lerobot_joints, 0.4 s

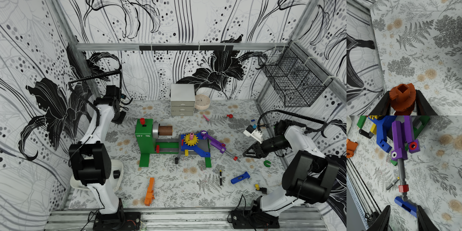R joints -23 92 70 -81 -38 -61, 252 -302 147, 7 64 -77, 57 -66 -49, 39. L joints 3 105 98 -59 -12 21, 436 362 195, 41 26 -88, -20 -91 -36, 31. Camera -125 60 884, 64 -1 -77, -1 -100 0
{"right_j1.pos": -22.9, "right_j2.pos": 92.3, "right_j3.pos": 69.5, "right_j4.pos": -81.5, "right_j5.pos": -37.8, "right_j6.pos": -61.4, "right_grip.pos": 41, "left_j1.pos": 2.7, "left_j2.pos": 104.8, "left_j3.pos": 98.5, "left_j4.pos": -58.9, "left_j5.pos": -11.8, "left_j6.pos": 21.3, "left_grip.pos": 33}

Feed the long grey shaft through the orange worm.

{"right_j1.pos": -32.2, "right_j2.pos": 106.1, "right_j3.pos": 63.5, "right_j4.pos": -85.3, "right_j5.pos": -51.6, "right_j6.pos": -80.6, "right_grip.pos": 41, "left_j1.pos": -5.7, "left_j2.pos": 91.2, "left_j3.pos": 100.9, "left_j4.pos": -56.4, "left_j5.pos": -5.4, "left_j6.pos": 20.6, "left_grip.pos": 18}
